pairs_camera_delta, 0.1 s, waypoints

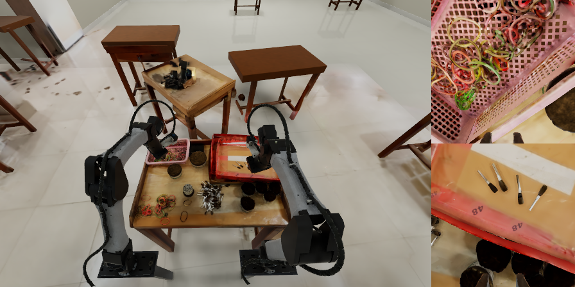R 164 100 742, -12 35 93, 95 -24 21, 22. L -274 67 888, 4 50 87, 69 61 -39, 18. Camera 816, 0 -65 -76

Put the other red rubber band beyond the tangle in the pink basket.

R: position x=+0 y=+1 z=+0 rotation rx=-0.1 ry=+0.1 rz=-0.7 grip=+1 | L: position x=-14 y=+28 z=-38 rotation rx=-0.1 ry=+2.9 rz=+3.0 grip=+1
